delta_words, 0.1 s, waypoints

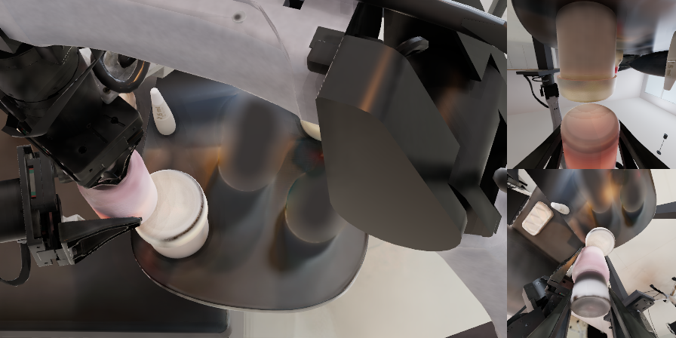R -158 512 245, 2 100 0, 75 -2 -66, 44. L -154 596 247, 96 17 23, -24 1 97, 62. Camera 1328, -4 91 41, 100 5 0

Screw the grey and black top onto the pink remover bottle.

R right 1 up 10 near 1 tipleft 1 close 5 L down 2 near 2 tipleft 1 close 40
